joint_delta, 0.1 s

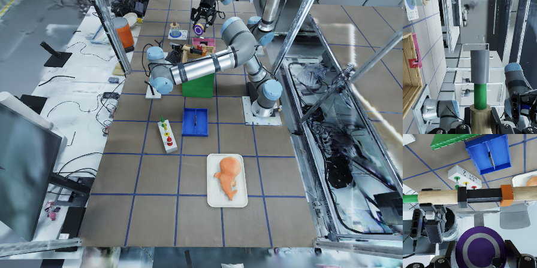R joints 115 -87 97 -149 -54 -207, 457 160 455, 28 78 -56, -93 36 2, 56. L joints -72 -127 -62 -170 38 89, 561 191 356, -34 -94 -2, 0 -2 100, 24. Camera 455 1131 1014, -2 -48 -87, -100 -1 3

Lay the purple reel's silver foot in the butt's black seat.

R516517500454503517460 L500500500500500500476
